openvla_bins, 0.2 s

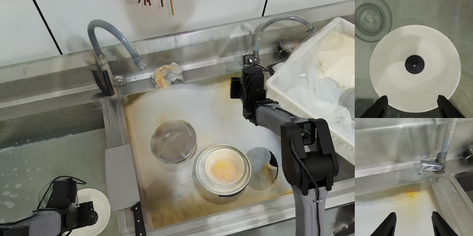R 228 -135 1065, 2 -48 88, 100 -1 -3, 50. L -311 313 965, -5 27 96, 97 -22 12, 70. Camera 988, -2 -54 -84

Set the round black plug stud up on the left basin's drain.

128 128 128 129 128 128 139 128 129 132 125 128 128 189
